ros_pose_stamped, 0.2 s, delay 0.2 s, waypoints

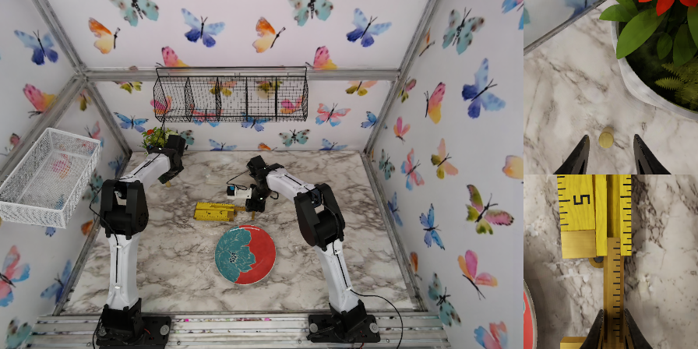R 405 -19 36, 3 40 -92, 99 -10 -1, 18. L 549 328 76, 40 48 -78, 76 -65 -1, 44. Camera -121 -63 884, 63 -1 -77, -1 -100 0
right_pose: {position: {x: 0.4054, y: -0.0189, z: 0.0359}, orientation: {x: -0.728, y: -0.654, z: -0.148, w: 0.142}}
right_gripper: {position: 0.0177}
left_pose: {position: {x: 0.5493, y: 0.3277, z: 0.0761}, orientation: {x: -0.856, y: -0.396, z: -0.299, w: 0.144}}
left_gripper: {position: 0.0442}

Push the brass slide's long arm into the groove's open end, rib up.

right_pose: {position: {x: 0.4067, y: -0.0042, z: 0.0371}, orientation: {x: -0.727, y: -0.654, z: -0.151, w: 0.147}}
right_gripper: {position: 0.0162}
left_pose: {position: {x: 0.5491, y: 0.3278, z: 0.0756}, orientation: {x: -0.855, y: -0.397, z: -0.298, w: 0.149}}
left_gripper: {position: 0.0437}
